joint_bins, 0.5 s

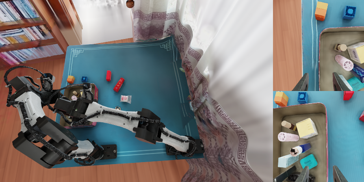R joints 72 137 131 -65 26 70, 236 258 125, 51 14 -85, 1 -99 -16, 39. L joints 42 91 69 -49 16 39, 289 433 124, 41 0 -91, 1 -100 0, 39. Camera -2 19 816, 39 -1 -92, -6 -100 -1

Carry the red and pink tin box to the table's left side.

128 130 132 125 128 128 108 128 128 128 128 128 128 108
